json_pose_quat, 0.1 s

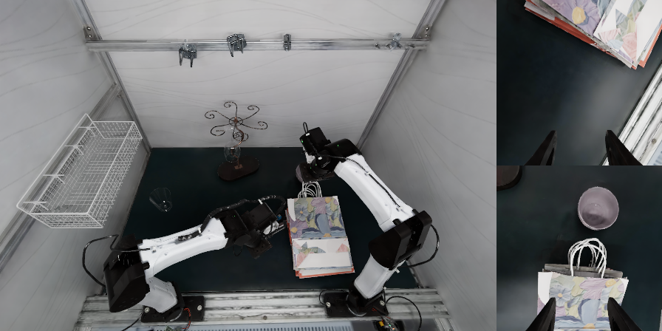R 373 -182 250, 42 -8 -90, 11 -98 14, 49. L 168 9 147, 19 -35 -92, -88 -48 1, 49. Camera -124 65 890, 65 -2 -76, -2 -100 1
{"right": {"position": [0.373, -0.182, 0.250], "rotation": [0.056, 0.973, 0.071, 0.212], "gripper": 0.049}, "left": {"position": [0.168, 0.009, 0.147], "rotation": [0.106, 0.842, -0.499, 0.174], "gripper": 0.049}}

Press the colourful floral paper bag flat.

{"right": {"position": [0.376, -0.179, 0.258], "rotation": [0.053, 0.971, 0.070, 0.224], "gripper": 0.050}, "left": {"position": [0.163, 0.008, 0.162], "rotation": [0.126, 0.834, -0.502, 0.193], "gripper": 0.050}}
